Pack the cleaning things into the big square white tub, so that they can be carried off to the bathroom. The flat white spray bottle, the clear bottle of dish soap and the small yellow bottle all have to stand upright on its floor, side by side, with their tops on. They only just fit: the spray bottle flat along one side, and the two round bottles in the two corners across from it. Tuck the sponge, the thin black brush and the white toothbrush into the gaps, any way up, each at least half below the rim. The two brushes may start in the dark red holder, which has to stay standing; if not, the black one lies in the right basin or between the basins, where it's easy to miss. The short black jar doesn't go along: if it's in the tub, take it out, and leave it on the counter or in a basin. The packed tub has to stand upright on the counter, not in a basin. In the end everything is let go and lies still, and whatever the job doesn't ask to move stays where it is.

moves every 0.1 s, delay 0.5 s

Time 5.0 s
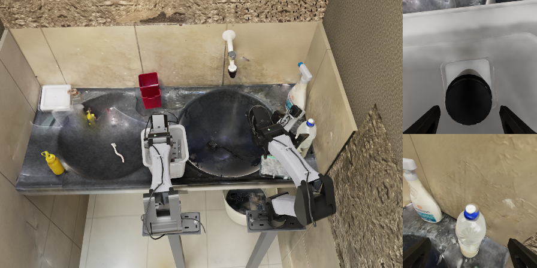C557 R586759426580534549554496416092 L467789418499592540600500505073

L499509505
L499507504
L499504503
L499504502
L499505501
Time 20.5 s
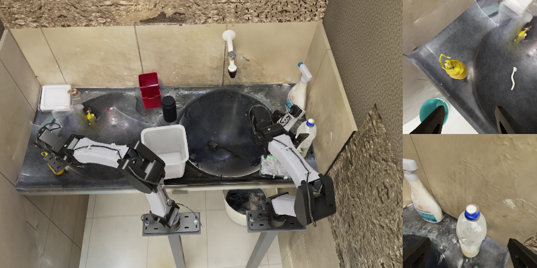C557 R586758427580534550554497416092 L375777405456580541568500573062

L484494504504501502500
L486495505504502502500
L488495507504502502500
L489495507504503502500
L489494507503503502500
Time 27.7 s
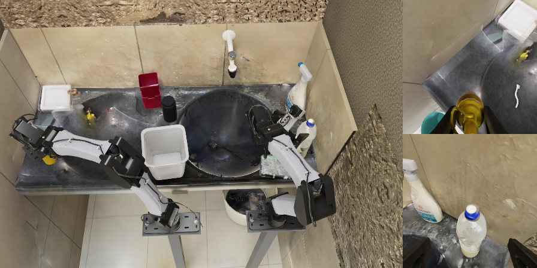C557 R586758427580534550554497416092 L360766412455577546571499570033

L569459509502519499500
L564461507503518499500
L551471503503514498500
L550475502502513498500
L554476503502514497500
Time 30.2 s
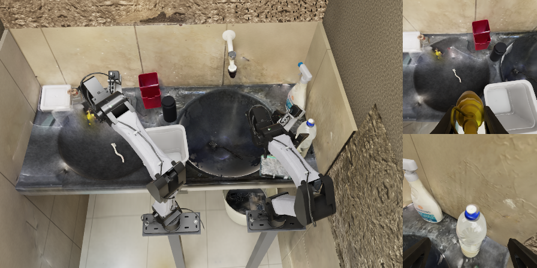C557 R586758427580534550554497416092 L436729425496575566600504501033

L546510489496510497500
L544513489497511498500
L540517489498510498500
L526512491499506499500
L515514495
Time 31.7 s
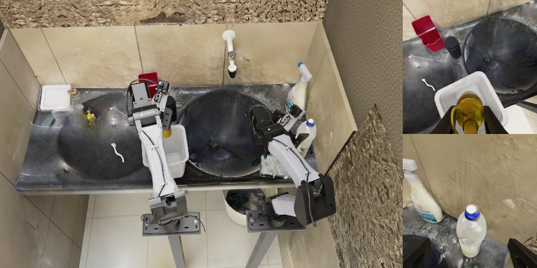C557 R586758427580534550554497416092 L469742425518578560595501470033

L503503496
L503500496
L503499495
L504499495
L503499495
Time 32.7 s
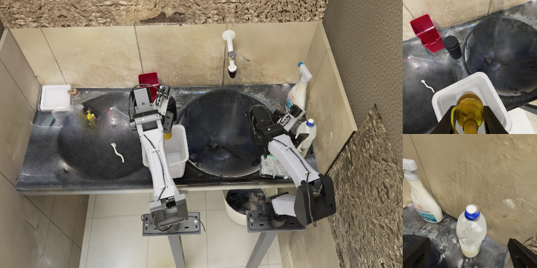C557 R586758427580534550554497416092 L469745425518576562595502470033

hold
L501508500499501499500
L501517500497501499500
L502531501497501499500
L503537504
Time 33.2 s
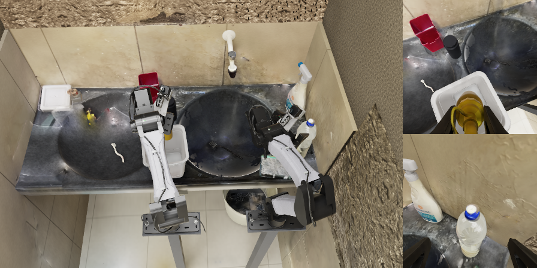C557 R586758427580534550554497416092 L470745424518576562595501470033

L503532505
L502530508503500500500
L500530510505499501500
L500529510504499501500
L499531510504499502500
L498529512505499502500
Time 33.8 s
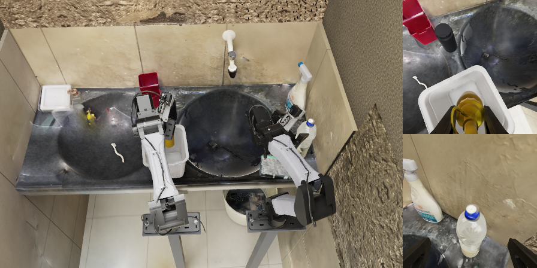C557 R586758427580534550554497416092 L471759424521580556595497469033

L498529511504499502500
L498516510504499502500
L498511510505499502500
L498511509504499502500
L498515507502499501500
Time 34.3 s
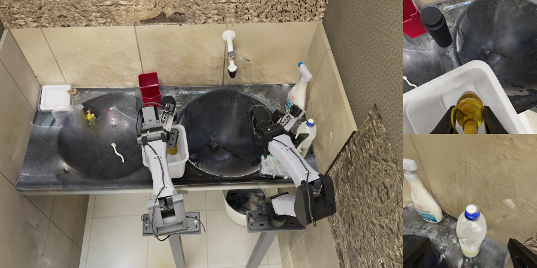C557 R586758427580534550554497416092 L472773425522580556595497469033

L498513506
L497510506
L498510505
L498511504
L498512503
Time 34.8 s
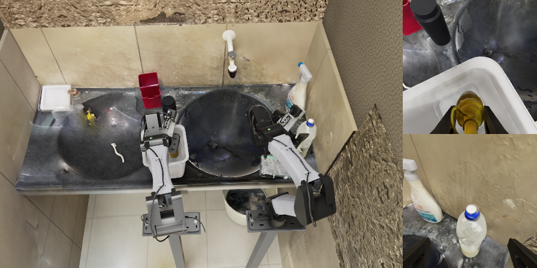C557 R586758427580534550554497416092 L473783427521579558595498469033

L498513503
L499513503
L498510503
L498507502
L498505502
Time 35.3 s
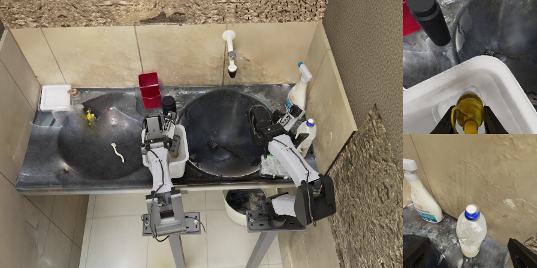C557 R586758427580534550554497416092 L473785428521577560595499469033

L498505501
L498506500
L498506500
L498505500
L499503500
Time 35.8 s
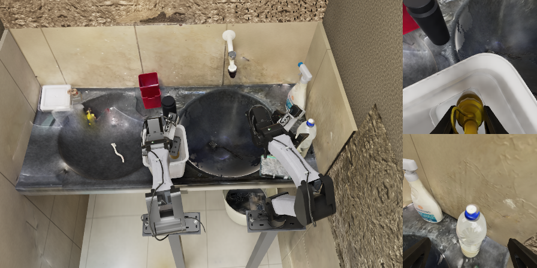C557 R586758427580534550554497416092 L473787428521577561595499469033

hold
hold
L500500500500500500522
L500500500500500500522
L500500500500500500513
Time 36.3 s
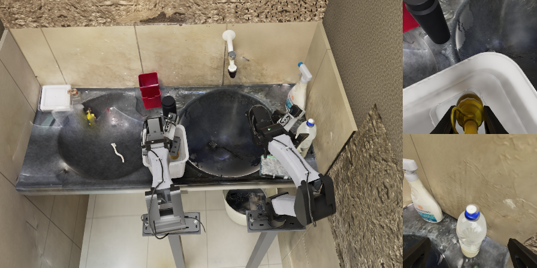C557 R586758427580534550554497416092 L473789429520578559595499469033

hold
hold
hold
hold
hold
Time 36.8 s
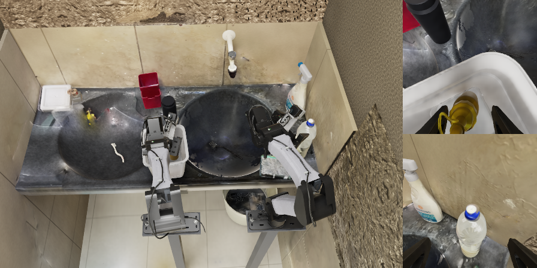C557 R586758427580534550554497416092 L472789429520578560595499469054

hold
hold
hold
R504502502500500500468
R508504504500499500468
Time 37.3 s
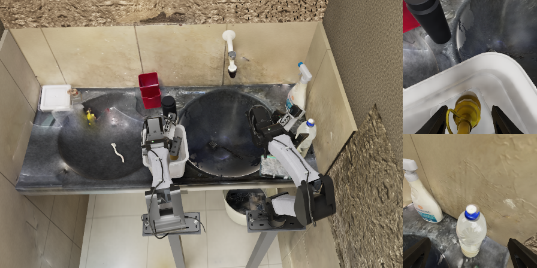C557 R586758427580534550554497416092 L472789429520578560595499470054

R517508508500499501484
R522511512
R516507513502497503500
R511504517503496502500
R509503517504495502500
R511504515504496502500
R509503514503496502500
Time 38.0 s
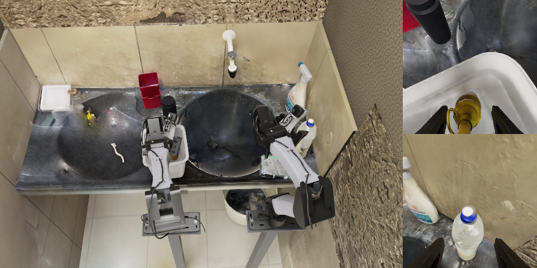C557 R592761427581535546551494414060 L472789429520578560595499470054

R506501513504496502500
R504501513504496502500
R505503511504497502500
R505504511503497502500
R505505511503497501500
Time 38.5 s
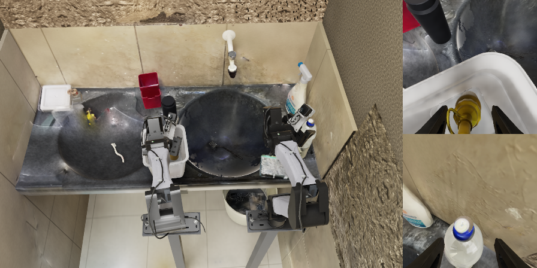C557 R597764430581536547552493415060 L472789429520578560595499470054

R504505511502497501500
R502505509502497501500
R500503508503498502500
R499502506503498502500
R499502506503498501500
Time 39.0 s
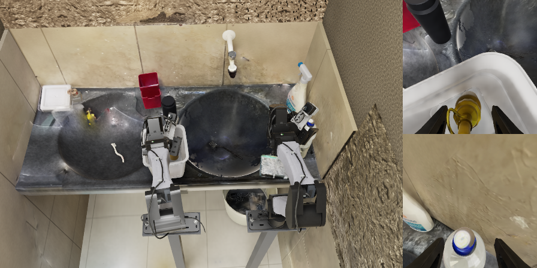C557 R600764432580536548553495415060 L472789429520578560595499470054

R500502506503498501500
R500502505503498501500
R500502504
R499501503
R499500502
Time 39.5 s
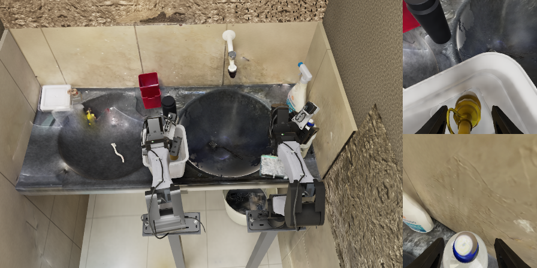C557 R600764433580536548554494416060 L472789429520578560595499470054

hold
hold
hold
R500500500499501500494
R500500500499501500494
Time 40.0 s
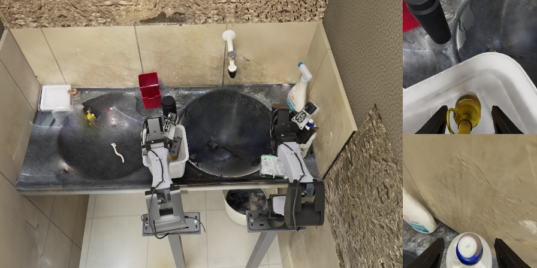C557 R600765434579535551555497417060 L472789429520578560595499470054

R500500499499501500488
R501498499500500500488
R501498499500500500488
R500498499500500500488
R500498499500500500488
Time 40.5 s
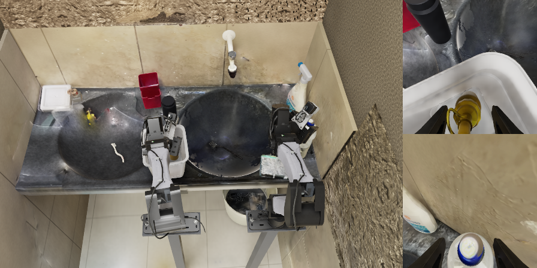C557 R600765435578536551555497417055 L472789429520578560595499470054

R501498499500500500488
R500498499500500500488
R500498499500500500488
R500499499500500500488
R500499499500500500494
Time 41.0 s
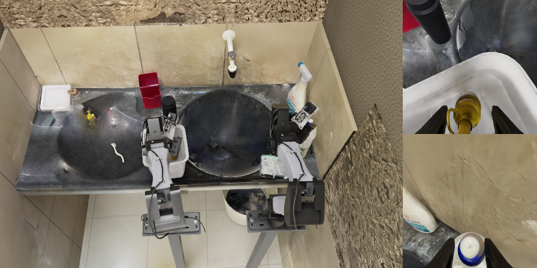C557 R600766435578536551555497417034 L472789429520578560595499470054

R500499499500500500494
R500499499500500500494
R500499499500500500504
hold
hold
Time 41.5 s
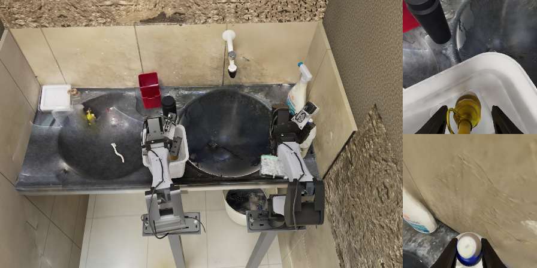C557 R600765435579536551555497417028 L472789429520578560595499470054

hold
hold
R500490500 L499496496
R500480500 L498492493
R501466501 L497487490
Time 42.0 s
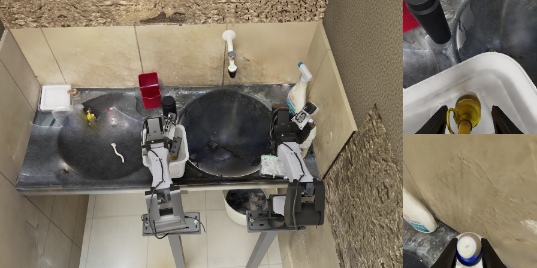C557 R600765434578536551555497417028 L472789429520578560595499470054

R501453502503501500500 L495480489
R501448502504501500500 L495475490504501501500
R500449500503501500500 L495471491504501501500
R499452499 L496468491505502500500
R498456499501500500500 L497468491505503500500
R487462500501496500500 L497467488504502499500
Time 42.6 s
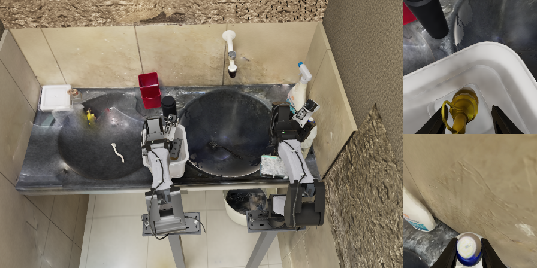C557 R600759434578537550556494417028 L472789425520580557595498470054

R477469500500492500500 L498466486504502499500
R476479502500492500500 L499469488504502499500
R472481501501491500500 L499472488503500499500
R467480499502490500500 L498475488502497498500
R461476498503488500500 L496474488502494498500
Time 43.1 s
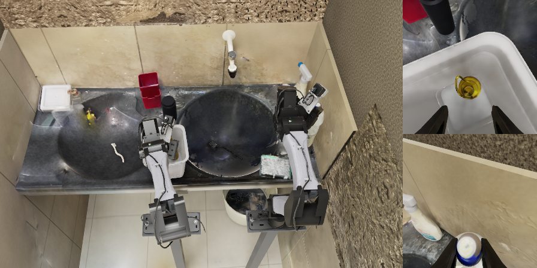C557 R600738433578536552556498417028 L469783421517580557596499473054

R471477497505492500500 L496476491503494498500
R473478495505494500500 L495476492503493498500
R471478495505494500500 L492478491502491498500
R464475495505492500500 L490477490502489499500
R472479498505495500500 L491479492502490500500
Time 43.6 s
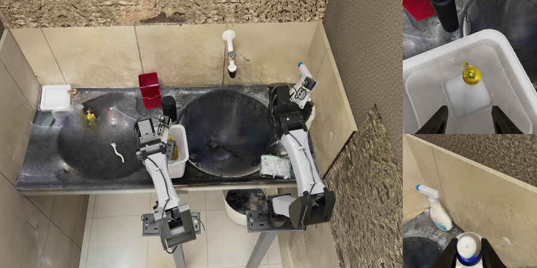C557 R588732434568538562569494428028 L467777416515581557597499476054

R472483498503495499500 L489480492502490500500
R469485498503495499500 L487481491501488500500
R462481498504492499500 L485480490501487500500
R471484499504495500500 L488481492502490501500
R472484498504496499500 L487481492502489501500
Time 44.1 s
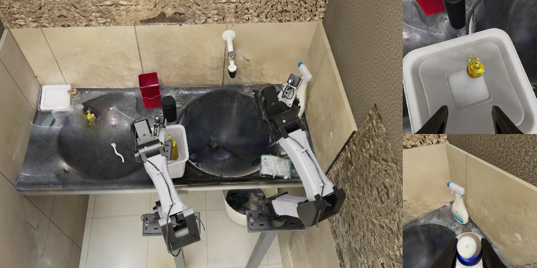C557 R572724431554538575582497442028 L465773413511581557599496486054

R469484498504495499500 L486482491502489501500
R461482498504493499500 L484481490501487501500
R470485499504496499500 L487482492502490501500
R470486499504496499500 L487483492502490501500
R468486498504495499500 L485484491501489501500
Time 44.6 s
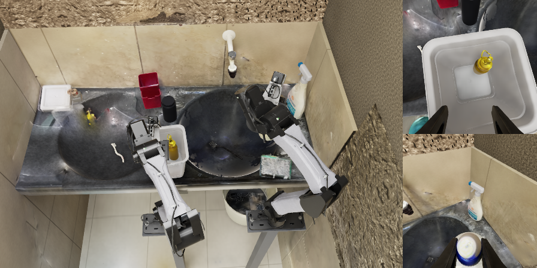C557 R559719430543538582589497454028 L461771410505583556600495499054

R460484497504492499500 L483484491501488501500
R468486499505495499500 L486485493501490502500
R468487499505495499500 L486486493501490502500
R465487499504494499500 L485486492501489501500
R457485499505492499500 L482485491501487501500
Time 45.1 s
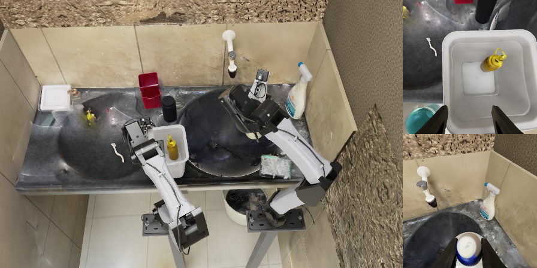C557 R544714429531538587594497467028 L456769407498584555599494512054

R465488500504494499500 L485485493501490502500
R464490500504493498500 L485487494500490501500
R461489499504492498500 L484488493500489501500
R453488498504489498500 L480489492499487501500
R459490499504491499500 L484489493500490501500
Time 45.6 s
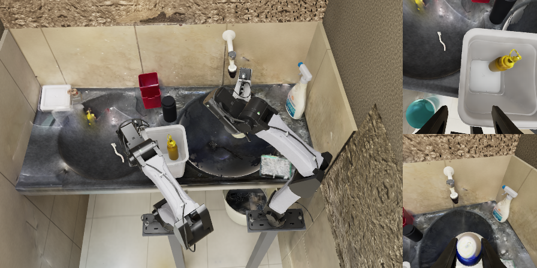C557 R531710427520538590598498479028 L451767404492584553597495524054

R457492500504491500500 L484489494500490501500
R452491500504489501500 L482489493500489501500
R444489499503487502500 L480488492499488501500
R450491499503489503500 L483488494500490501500
R449492499503488503500 L483489494500490501500
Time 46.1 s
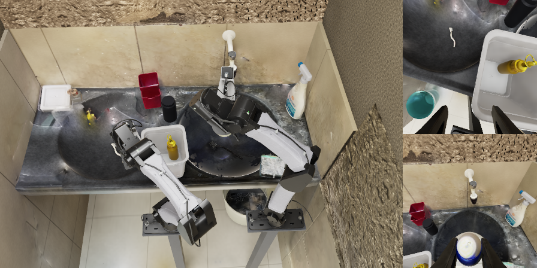C557 R517707425509537593600497492028 L446766401485585550593495536054

R447494498503487503500 L483489493500489501500
R441492498503485504500 L480489492499487502500
R448492498503488504500 L483489493500489502500
R446494498503487504500 L483489493500489502500
R444495497503485504500 L481488492500488502500
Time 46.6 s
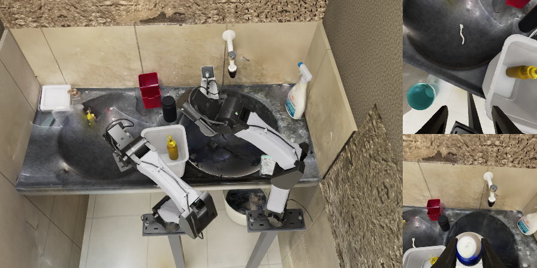C557 R503705424496537593600495507028 L440765399480587546588495548054

R439495496503483505500 L478487492499487502500
R446494496503486506500 L482488493500489502500
R444495495503484506500 L481489492499489502500
R442496495503483507500 L479489490499487502500
R442497495503483507500 L478487490499486502500
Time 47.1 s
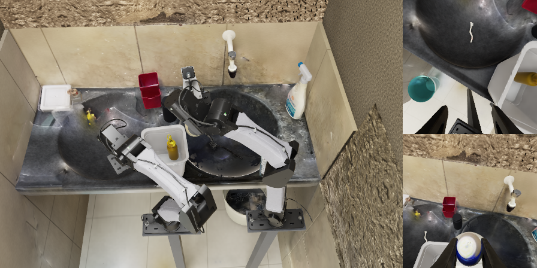C557 R488705424482537591597493522028 L434765396476588541581495559054

R440504495503482507500 L475486488499484502500
R441510495502482507500 L473487487498483502500
R451509495502485506500 L478488489499486502500
R462511497503489507500 L480488489498487502500
R471512499503493508500 L482488489499487502500
